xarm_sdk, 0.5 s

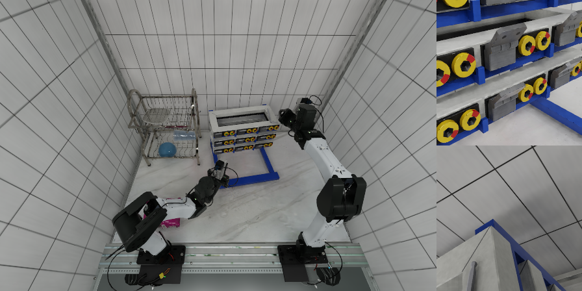R 558 -266 331, 95 13 -29, -5 -83 -55, 24. L 329 17 211, 86 -51 -2, -51 -86 0, 0. Camera -115 57 887, 64 0 -77, 0 -100 0
right.set_servo_cartesian([557.9, -266.0, 331.5, -117.6, -51.7, -59.7])
right.set_gripper_position(221)
left.set_servo_cartesian([328.9, 17.4, 210.6, -177.2, -89.0, -33.7])
left.set_gripper_position(0)

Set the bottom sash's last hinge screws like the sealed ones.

right.set_servo_cartesian([473.4, -278.4, 376.0, -117.5, -52.8, -58.7])
right.set_gripper_position(260)
left.set_servo_cartesian([328.9, 17.3, 210.5, -176.5, -88.9, -34.4])
